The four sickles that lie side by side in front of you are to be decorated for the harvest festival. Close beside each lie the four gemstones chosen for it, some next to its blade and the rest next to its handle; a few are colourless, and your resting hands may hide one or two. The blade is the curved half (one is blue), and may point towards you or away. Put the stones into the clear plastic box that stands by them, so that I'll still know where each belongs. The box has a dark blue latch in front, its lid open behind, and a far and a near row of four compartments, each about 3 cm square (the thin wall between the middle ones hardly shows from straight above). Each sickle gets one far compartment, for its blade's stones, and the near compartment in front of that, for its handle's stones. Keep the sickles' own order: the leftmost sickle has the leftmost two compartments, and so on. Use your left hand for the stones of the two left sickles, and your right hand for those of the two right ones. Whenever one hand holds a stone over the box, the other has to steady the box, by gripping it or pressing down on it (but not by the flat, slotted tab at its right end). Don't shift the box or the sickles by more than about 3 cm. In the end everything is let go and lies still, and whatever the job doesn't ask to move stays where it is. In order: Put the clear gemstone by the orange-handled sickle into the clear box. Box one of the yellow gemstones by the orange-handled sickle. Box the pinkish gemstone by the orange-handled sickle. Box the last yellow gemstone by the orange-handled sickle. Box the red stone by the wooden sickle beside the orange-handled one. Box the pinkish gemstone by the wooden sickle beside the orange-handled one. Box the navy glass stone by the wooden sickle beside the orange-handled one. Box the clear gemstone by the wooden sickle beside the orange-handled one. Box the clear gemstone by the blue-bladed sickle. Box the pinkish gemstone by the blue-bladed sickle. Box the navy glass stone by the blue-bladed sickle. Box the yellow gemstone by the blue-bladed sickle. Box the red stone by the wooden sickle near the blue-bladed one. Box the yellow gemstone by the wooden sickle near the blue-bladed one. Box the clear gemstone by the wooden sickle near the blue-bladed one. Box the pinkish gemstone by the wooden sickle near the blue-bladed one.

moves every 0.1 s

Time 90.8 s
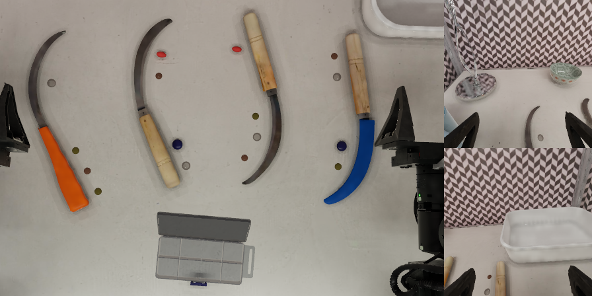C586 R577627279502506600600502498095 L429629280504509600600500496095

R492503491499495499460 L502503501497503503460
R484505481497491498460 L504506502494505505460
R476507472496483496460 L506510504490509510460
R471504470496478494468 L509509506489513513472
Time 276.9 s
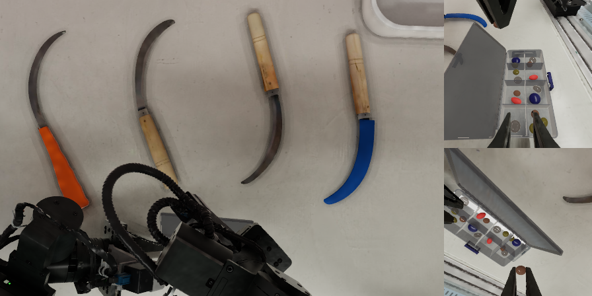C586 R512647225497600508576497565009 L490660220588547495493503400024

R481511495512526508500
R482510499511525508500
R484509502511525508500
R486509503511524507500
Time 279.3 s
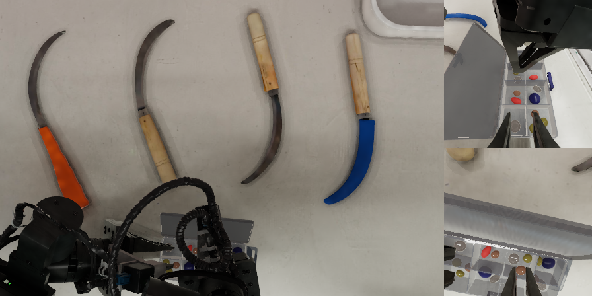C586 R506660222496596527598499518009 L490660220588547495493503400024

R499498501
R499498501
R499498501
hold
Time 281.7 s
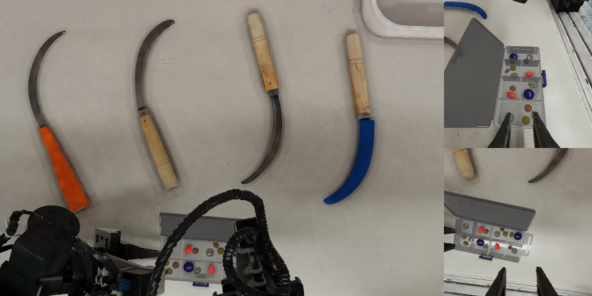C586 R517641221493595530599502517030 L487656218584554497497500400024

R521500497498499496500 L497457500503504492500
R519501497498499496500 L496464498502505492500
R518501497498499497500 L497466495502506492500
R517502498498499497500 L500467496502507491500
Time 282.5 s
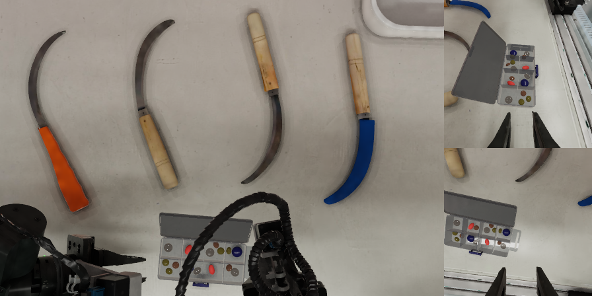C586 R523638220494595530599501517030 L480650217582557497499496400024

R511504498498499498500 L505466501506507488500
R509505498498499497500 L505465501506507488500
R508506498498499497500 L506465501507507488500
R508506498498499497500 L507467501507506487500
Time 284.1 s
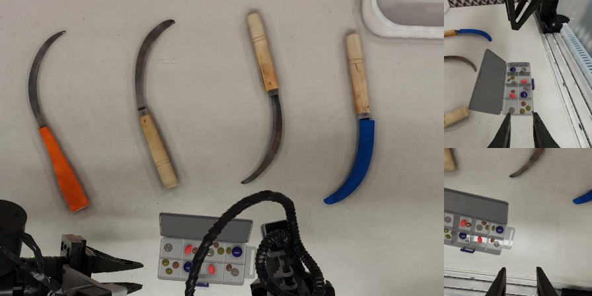C586 R525639219496596528598499518030 L481641217588547495493502400024

hold
hold
hold
hold
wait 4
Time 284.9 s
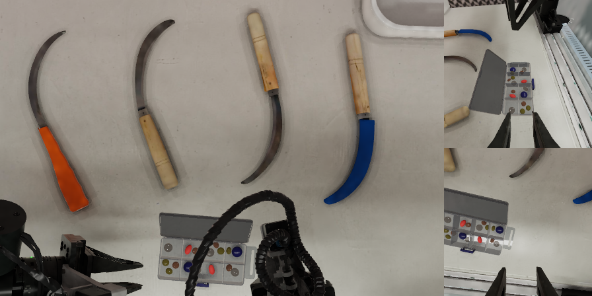C586 R525639219496596528598499518030 L481640217588547495493502400024

hold
hold
hold
hold
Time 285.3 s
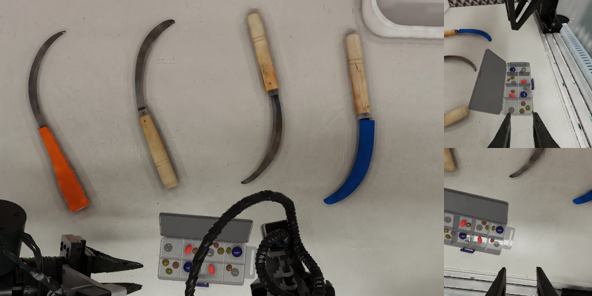C586 R525639219496596528598499518030 L481640217588547495493502400024

done
